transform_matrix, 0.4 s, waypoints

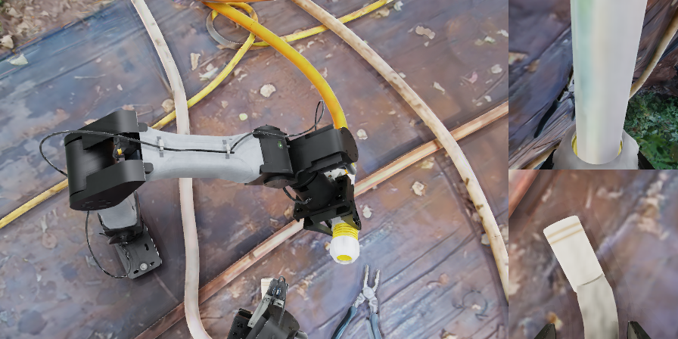R 162 -91 35, 31 27 -91, 67 -74 0, 51. L 363 -11 131, 29 -69 -67, 78 -23 58, 47. Camera 150 -75 1003, 13 25 -96, 89 -45 0
right matrix: 0.677 0.667 0.310 0.162 0.608 -0.745 0.275 -0.091 0.414 0.002 -0.910 0.035; gripper: 0.051
left matrix: 0.548 0.784 0.292 0.363 0.691 -0.227 -0.687 -0.011 -0.472 0.578 -0.666 0.131; gripper: 0.047

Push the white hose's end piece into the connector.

right matrix: 0.694 0.650 0.310 0.167 0.590 -0.760 0.273 -0.086 0.413 -0.007 -0.911 0.020; gripper: 0.050
left matrix: 0.519 0.806 0.286 0.361 0.706 -0.215 -0.675 -0.005 -0.483 0.552 -0.680 0.125; gripper: 0.000
